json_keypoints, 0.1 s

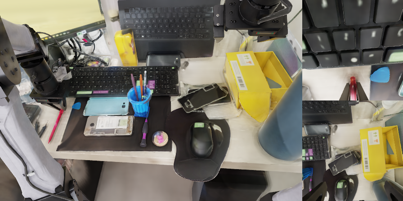R 352 -148 249, 46 -1 -89, -1 -100 1, 91. L 308 354 14, 1 -1 -100, 1 -100 1, 11. Camera -80 1 530, 64 10 -77, 9 -99 -5
{"right": {"points": [296.6, -146.9, 355.1, 352.3, -92.3, 248.3, 351.6, -203.5, 249.0]}, "left": {"points": [306.6, 354.5, 134.4, 308.3, 338.3, 14.6, 308.2, 369.0, 14.3]}}

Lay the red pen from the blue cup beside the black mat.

{"right": {"points": [296.6, -146.9, 355.3, 352.3, -92.1, 248.4, 351.6, -203.8, 249.2]}, "left": {"points": [307.2, 354.7, 134.6, 309.1, 339.2, 14.7, 309.0, 368.2, 14.5]}}
